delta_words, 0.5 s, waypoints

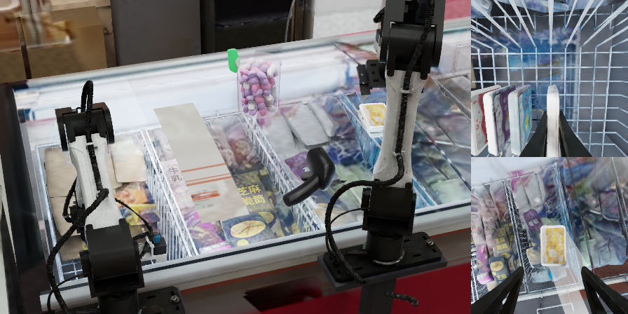R 316 843 1430, -6 88 47, 100 1 9, 84. L -227 1204 1217, 33 94 11, 30 1 -95, 15. Camera 1351, 0 58 82, 100 0 0

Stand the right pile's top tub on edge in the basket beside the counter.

R right 3 down 45 near 1 tipaway 0 open 1 L left 6 down 5 away 18 tipaway 0 close 2
